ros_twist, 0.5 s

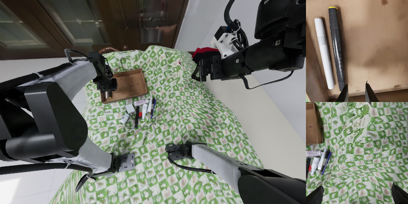R 278 -233 326, 46 1 -89, 0 -100 -1, 92. L 417 197 78, 22 0 -98, -3 -100 -1, 21. Camera 89 17 568, 39 -13 -91, -15 -99 7

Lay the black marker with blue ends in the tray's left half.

right_twist: {linear: {x: 0.000, y: 0.000, z: 0.000}, angular: {x: 0.00, y: 0.00, z: 0.00}}
right_gripper: {position: 0.092}
left_twist: {linear: {x: -0.105, y: -0.062, z: 0.011}, angular: {x: 0.01, y: 0.07, z: -0.07}}
left_gripper: {position: 0.021}
